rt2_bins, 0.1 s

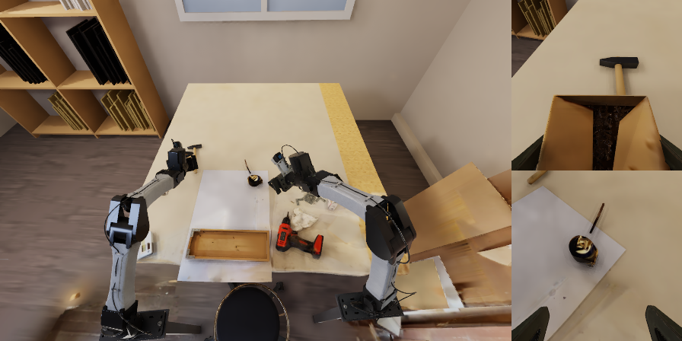R 472 -140 137, 59 45 -67, 61 -80 0, 92. L 657 304 81, 84 14 -53, 17 -99 0, 88. Camera -53 -19 860, 62 -3 -78, -7 -100 -2

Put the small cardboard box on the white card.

0 128 128 128 128 128 128 0 125 122 128 128 129 126 15
